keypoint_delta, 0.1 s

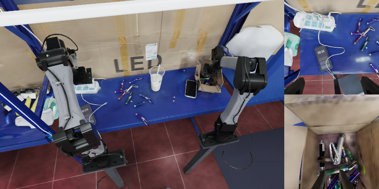R 445 744 768, 10 85 52, 96 6 -29, 23. L -285 506 474, -7 87 48, 99 -1 17, 92. Camera 815, 0 79 62, 100 1 0

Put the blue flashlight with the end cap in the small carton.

R483429472504499501495499504 L500500500
